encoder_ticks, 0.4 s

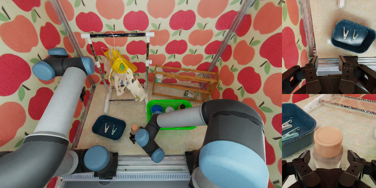R joints -122 -77 130 -17 111 -166, 206 109 62, 71 45 -54, 54 -84 1, 77. L joints -176 -105 104 -74 -89 4, 301 463 332, -26 0 -97, 0 -100 0, 44. Camera -137 63 893, 65 1 -76, -1 -100 -2
658,1171,3529,1851,3312,161,77,45,849,3234,1209,1035,2093,44

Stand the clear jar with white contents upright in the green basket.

596,1209,3365,2212,3203,191,77,45,849,3234,1209,1035,2093,44
